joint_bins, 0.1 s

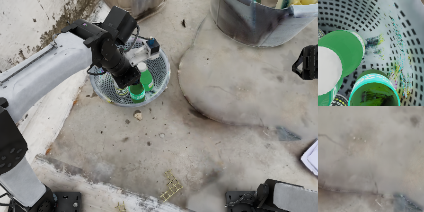R joints -13 78 97 -84 -6 -11, 275 -354 305, 44 0 -90, -1 -100 -1, 61. L joints -32 107 92 -57 10 26, 343 59 144, 16 -31 -94, -87 -49 1, 24. Camera -19 -6 742, 41 -1 -91, -1 -100 1

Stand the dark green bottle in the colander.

128 128 128 128 128 128 164 128 129 126 130 128 128 51
